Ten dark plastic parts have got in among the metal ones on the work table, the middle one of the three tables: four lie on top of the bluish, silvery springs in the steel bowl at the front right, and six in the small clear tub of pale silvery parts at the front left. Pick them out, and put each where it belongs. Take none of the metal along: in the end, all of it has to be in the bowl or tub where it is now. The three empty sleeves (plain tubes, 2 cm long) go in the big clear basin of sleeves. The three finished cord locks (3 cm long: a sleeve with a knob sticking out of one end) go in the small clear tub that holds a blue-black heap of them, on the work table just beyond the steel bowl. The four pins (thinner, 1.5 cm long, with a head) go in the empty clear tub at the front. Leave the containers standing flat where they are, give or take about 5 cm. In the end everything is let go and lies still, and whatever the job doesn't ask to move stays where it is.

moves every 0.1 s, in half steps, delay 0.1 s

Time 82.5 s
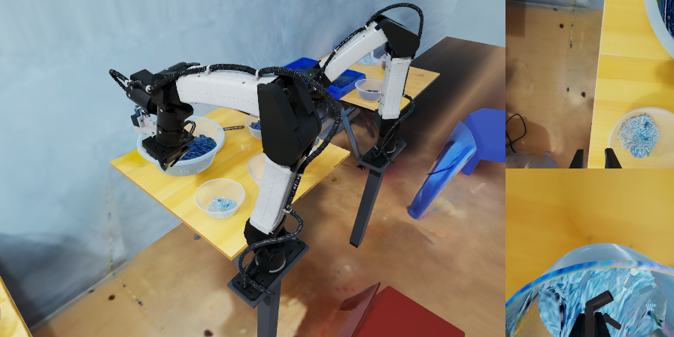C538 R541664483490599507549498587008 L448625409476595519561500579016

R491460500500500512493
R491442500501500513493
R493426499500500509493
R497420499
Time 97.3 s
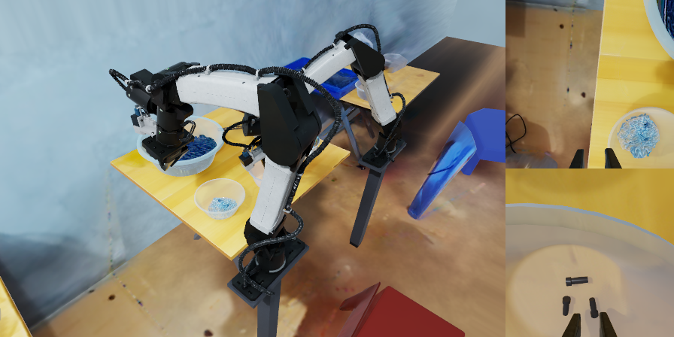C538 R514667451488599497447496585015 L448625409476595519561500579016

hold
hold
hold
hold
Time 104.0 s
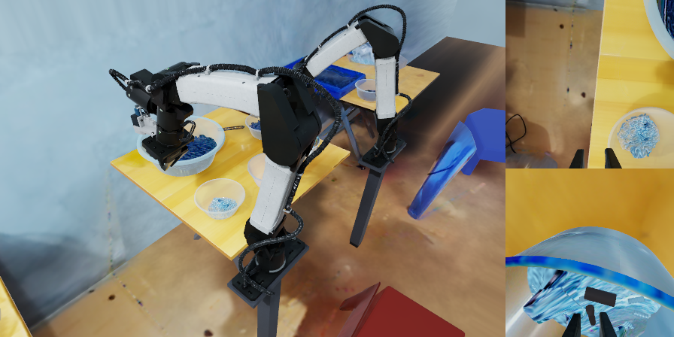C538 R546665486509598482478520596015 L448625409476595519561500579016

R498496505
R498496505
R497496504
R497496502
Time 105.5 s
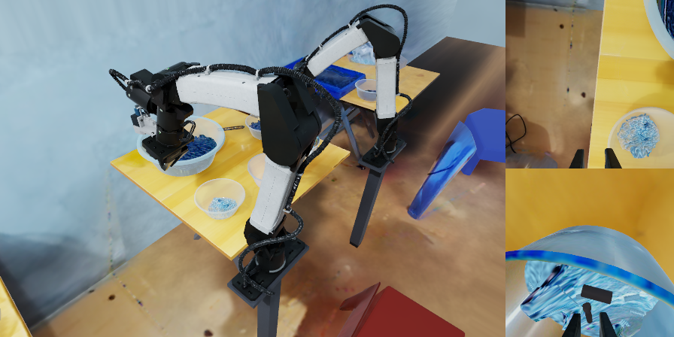C538 R546665486508598483477519596015 L448625409476595519561500579016

R507518496498500492500
R505518497498500492500
R505518497498500492500
R505518497498500492500
R505518497498500492500
R505514497499500494500
R503512498
R503512498
R503512498
R503512498
R503512498
R503512498
R503512498
R503512498
R503512498
R497494495493496495500
R490476494487494493500
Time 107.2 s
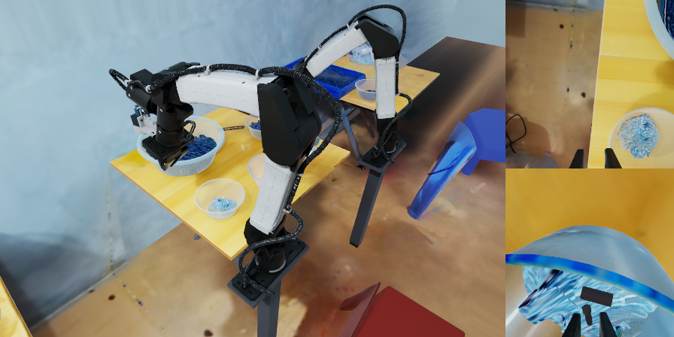C538 R546665486509598483477519595015 L448625409476595519561500579016

R485476494485494494500
R484476493485496497500
R492478490487498498500
R499482489489498497500
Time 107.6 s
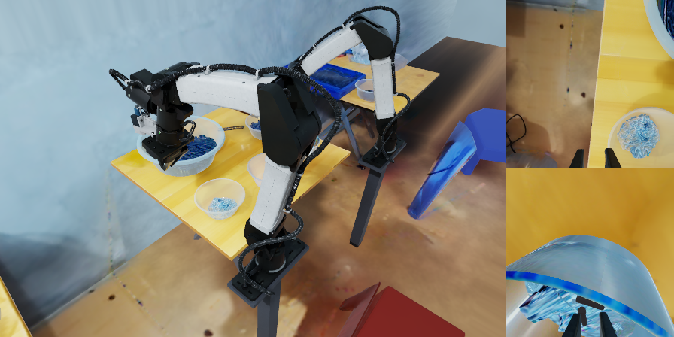C538 R544664487512597480475522594015 L448625409476595519561500579016

R500484488490500499500
R499484489492500498500
R500484491493502499500
R500484491493502499500
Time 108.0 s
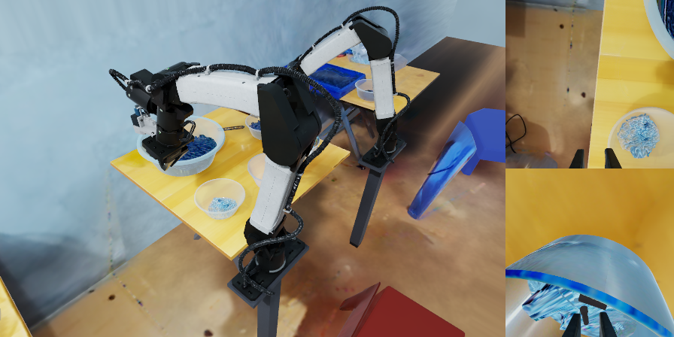C538 R544664487513597479474523594015 L448625409476595519561500579016

R498488492493502499500
R499490494
R499494498
hold
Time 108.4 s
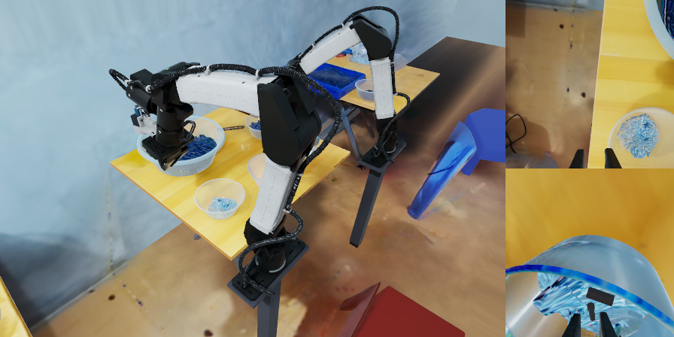C538 R543662486513596476475526593015 L448625409476595519561500579016

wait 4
R503506501499500498500
R506512503500500496500
R510518501499500494500
R512524500499500489500
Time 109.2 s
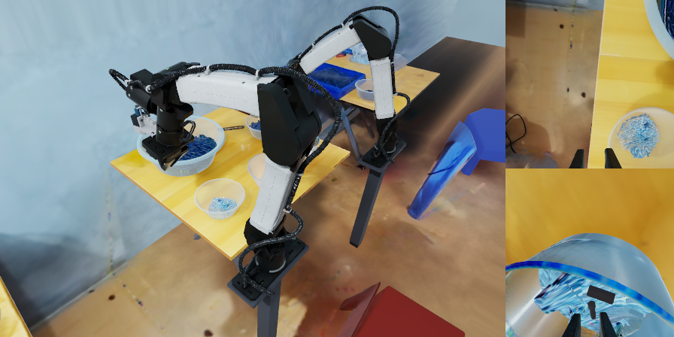C538 R544662486513596476475527593015 L448625409476595519561500579016

R512526498499498489500
R512528498499498489500
R511518499498500492500
R506512499
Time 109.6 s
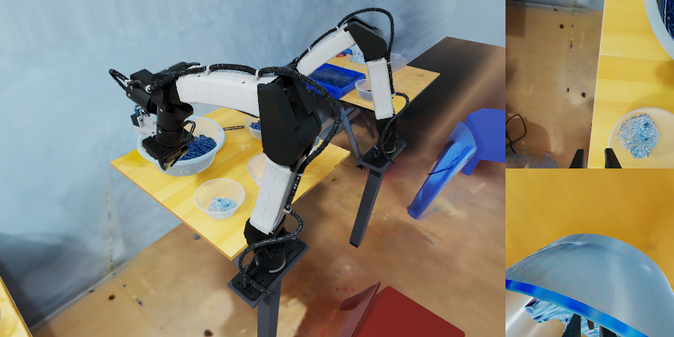C538 R545665486517595475476529593015 L448625409476595519561500579016

R506512499
R506512499
R506512499
R506512499
R506510499
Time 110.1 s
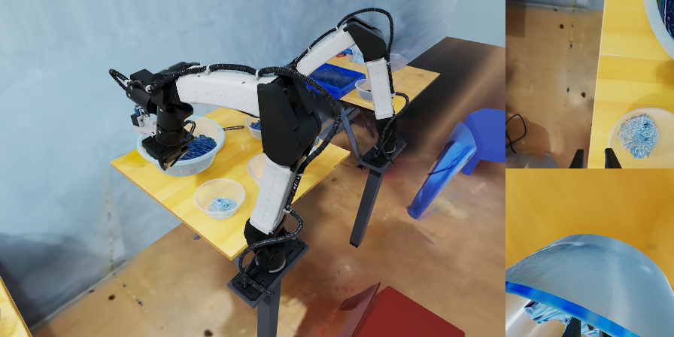C538 R545665486518595474477530593015 L448625409476595519561500579016

R506510499
R506510499
R506510499
R506510499
R506510499
R506510499
R506510499501498497494
R506510499501498497494
R505510502
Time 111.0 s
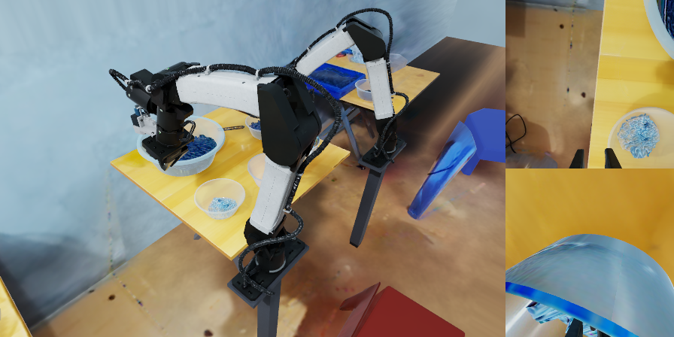C538 R545665485518594473477531592010 L448625409476595519561500579016

R505512504
R506512506505498497500
R506512506505498497500
R506512506505498497500
R506512506505498497500
R506512506505498497500
R505512504505498497500
R506512506505498497500
R506512506505498497500
R505512504505498497500
R506512506505498497500
R506512506505498497500
R506512506505498497500
R506512506505498497500
R506512506505498497500
R506512506505498497500
R506512506505498497492
R506512506505498497492
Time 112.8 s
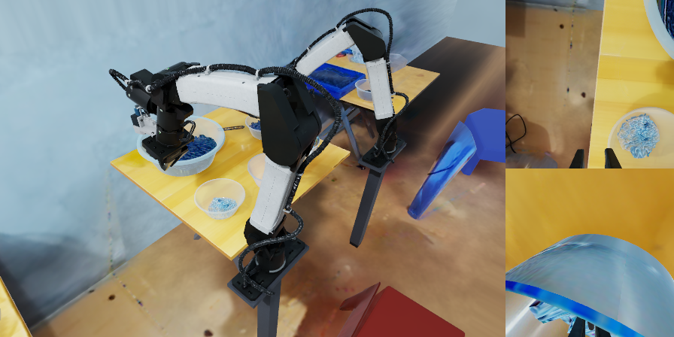C538 R545665485518594472477532592008 L448625409476595519561500579016

R504512507506498499500
R504512507506498499500
R504512507506498499500
R500502509508498502496
R496492509508498507496
R494472510509498509496
R494454510510498510496
R496436509509498509496
R496418509508498507496
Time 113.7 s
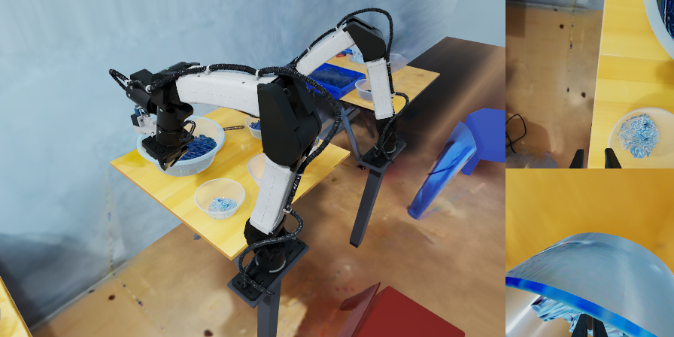C538 R546664485518594472477532592005 L448625409476595519561500579016

R495422507507498508496
R499436507507498505496
R507454505506498503496
R506462506507498505496
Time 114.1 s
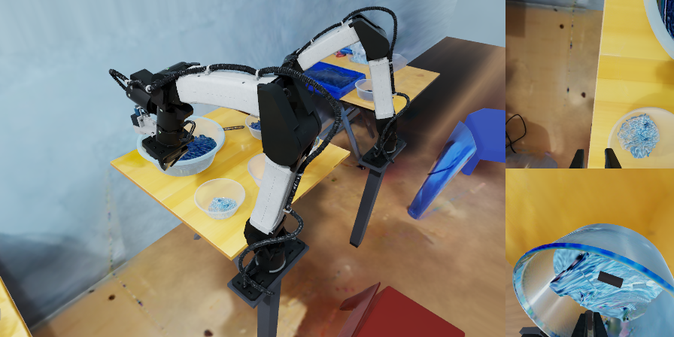C538 R545658485518594472477532592005 L448625409476595519561500579016

R501466506508498507496
R497468506508498510496
R495468507508498510496
R495468507508498510496
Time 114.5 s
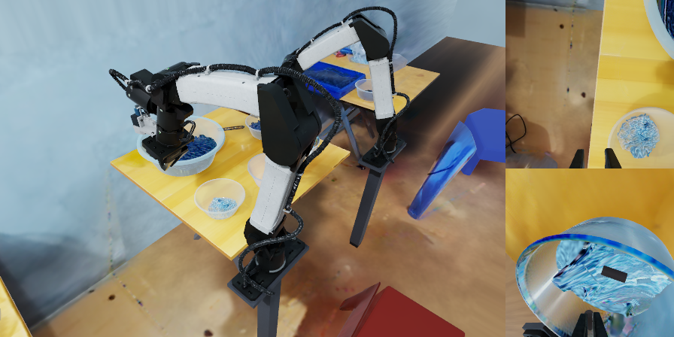C538 R546657485520594472478532592005 L448625409476595519561500579016

R495472507507498508496
R496482505506498506496
R499494503
hold
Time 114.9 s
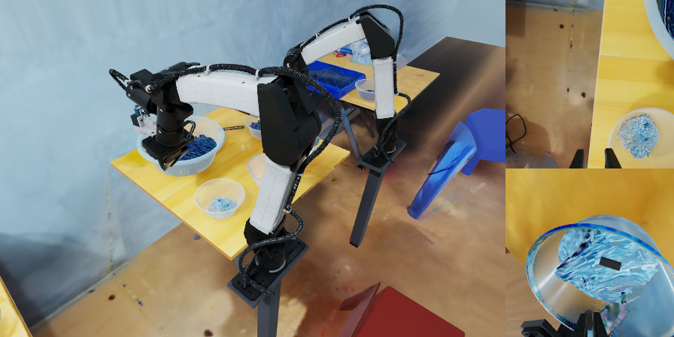C538 R545653486516596475476528593005 L448625409476595519561500579016

hold
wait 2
R496486493
R493468488
R479436466501496506496
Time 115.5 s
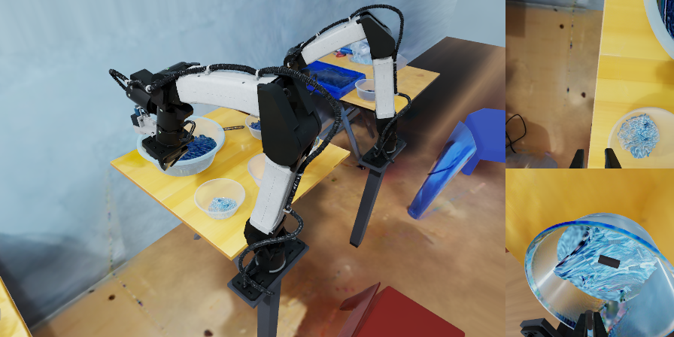C538 R545652486516596476476528593005 L448625409476595519561500579016

R468412447503494510496
R451420413506488519496
R439440390509484525496
R433496380514480529496
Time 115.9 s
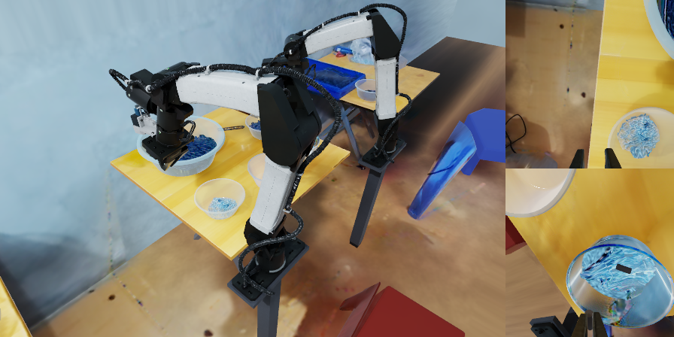C538 R538641477509597479465522591005 L448625409476595519561500579016

R422538381517478534496
R409580395519482538496
R402610403519486538496
R408632416514494529496
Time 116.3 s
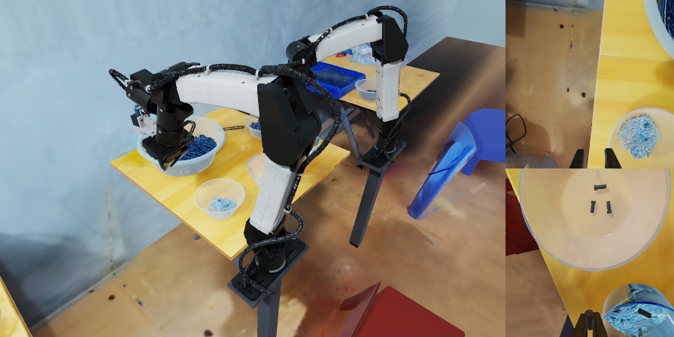C538 R530642457497599487447510584005 L448625409476595519561500579016

R410636424510500522496
R422614443504504519496
R432596453502506515496
R447570467499508514496
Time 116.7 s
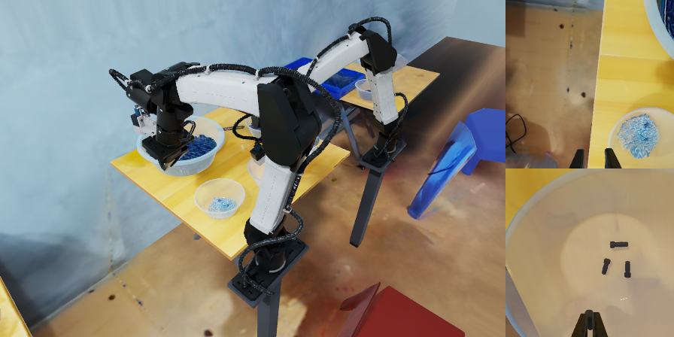C538 R522660446492599492442502582005 L448625409476595519561500579016

R459558475499506510496
R467542482499506510496
R474536487499506507496
R478530489499504507515
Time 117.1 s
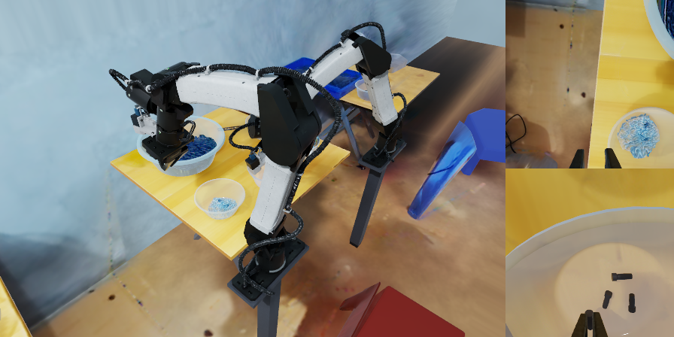C538 R518665443489599492443500582005 L448625409476595519561500579016

R481528490498504505515
R483530491499504503511
R484530493
R487526493
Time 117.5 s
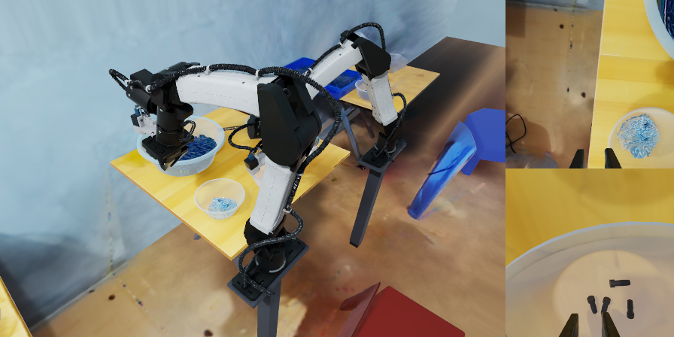C538 R517666443488599492444499583018 L448625409476595519561500579016

R490512494
R491502496
R495500498
hold
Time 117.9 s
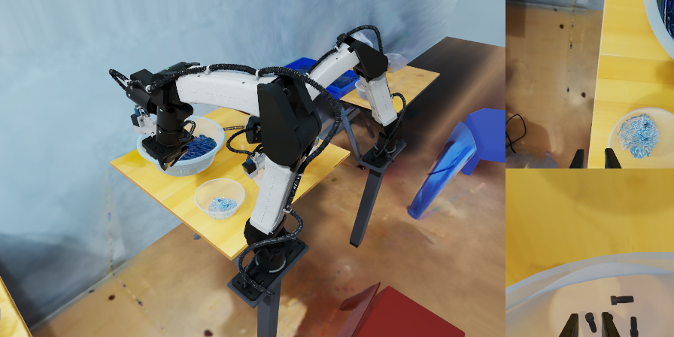C538 R516668442487599492445499583018 L448625409476595519561500579016

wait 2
R506482506
R508464514500502500500
R518428531498530497500
R525392548499558494500
R531372563497590495500
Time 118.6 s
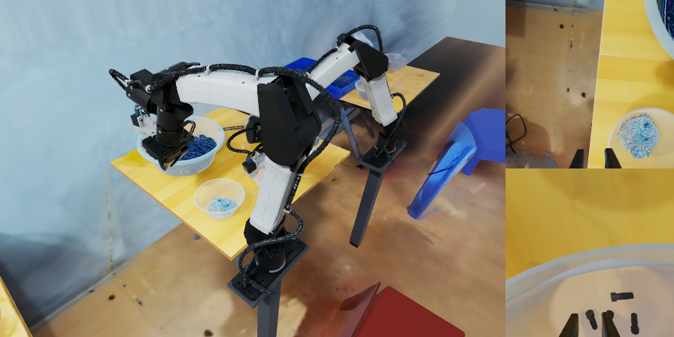C538 R517667443488599493449500586018 L448625409476595519561500579016

R528368574497612495500
R537394582498626492500
R544418583499632489500
R552440585499634489500
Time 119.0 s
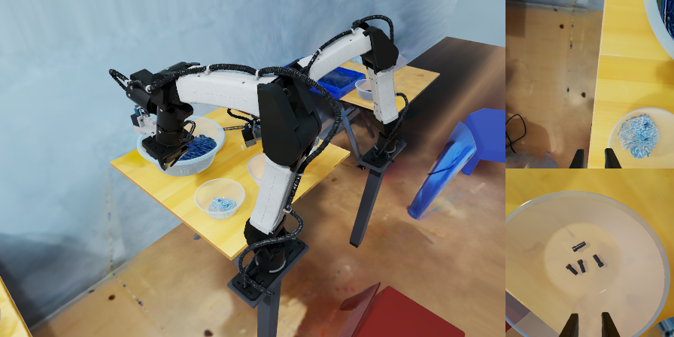C538 R519652451487599498497502600018 L448625409476595519561500579016

R552446585501634493500
R555456591502634495500
R562472594503634496500
R569492599503634496500
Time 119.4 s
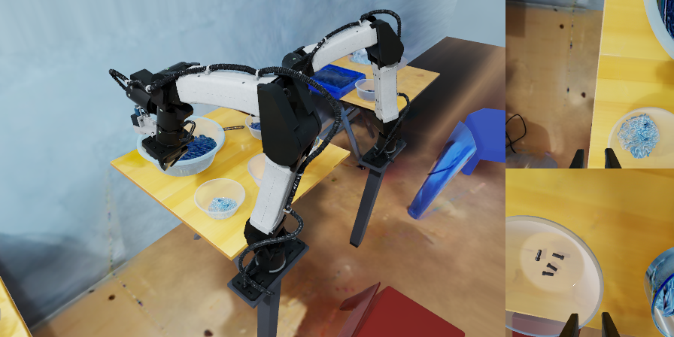C538 R523646462490599503557503582018 L448625409476595519561500579016

R571504602503634498500
R569526608505618502500
R565546613506604506500
R550560594507568508500
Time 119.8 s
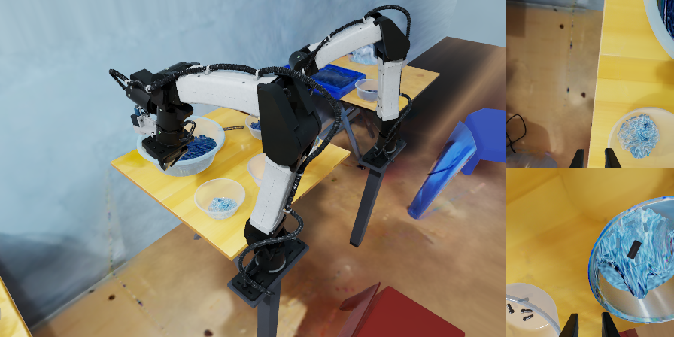C538 R533650477497600509594499533018 L448625409476595519561500579016

R529562573506540510500
R506546543504518511500
R497532527504508511500
R495514519503504510500
